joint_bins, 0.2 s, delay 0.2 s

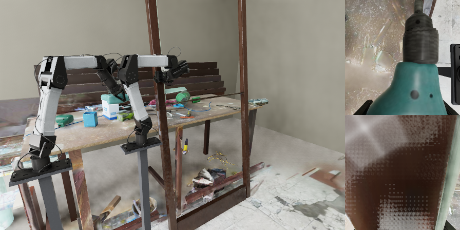R joints -84 74 74 -70 -75 -65, 187 -434 318, 97 1 -24, 0 -100 -7, 62. L joints -57 111 112 -64 16 27, 211 -196 216, 1 -52 -86, -100 -4 1, 70. Camera -847 123 444, 81 -51 -30, -54 -84 0

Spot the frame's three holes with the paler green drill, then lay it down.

128 128 128 128 128 128 77 131 126 112 140 130 132 128
